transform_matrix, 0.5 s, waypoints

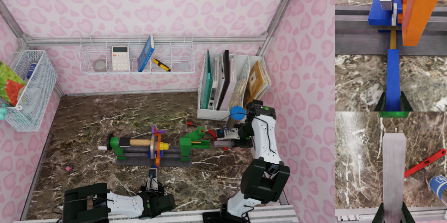R 285 -364 165, 1 20 -98, 100 -8 0, 20. L 187 5 20, 82 -7 -56, -8 -100 1, 16. Camera -88 -45 979, 57 -3 -82, -5 -100 0
right matrix: 0.080 0.997 0.015 0.285 0.977 -0.082 0.195 -0.364 0.196 -0.001 -0.981 0.165; gripper: 0.020
left matrix: 0.560 -0.081 0.824 0.187 -0.042 -0.997 -0.070 0.005 0.827 0.005 -0.562 0.020; gripper: 0.016

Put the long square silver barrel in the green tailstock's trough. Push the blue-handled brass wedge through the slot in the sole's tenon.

right matrix: 0.089 0.996 0.014 0.285 0.976 -0.090 0.197 -0.364 0.197 -0.004 -0.980 0.165; gripper: 0.000
left matrix: 0.557 -0.083 0.827 0.191 -0.024 -0.996 -0.084 0.004 0.830 0.027 -0.556 0.021; gripper: 0.000
